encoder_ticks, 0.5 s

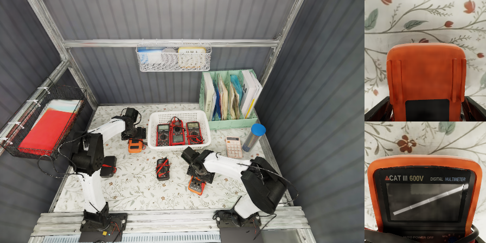R joints 43 88 47 -45 11 68, 201 -152 27, 17 -8 -98, -41 -91 1, 76. L joints -12 118 85 -40 -6 -13, 447 223 33, 29 2 -96, 4 -100 -1, 85. Camera -119 -49 873, 63 -1 -78, -3 -100 0
2542,3046,2579,1537,2172,2822,76,1914,3393,3018,1588,1981,1897,85

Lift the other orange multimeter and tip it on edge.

2522,2974,2614,1481,2123,2794,36,1945,3337,3051,1500,2038,1920,87
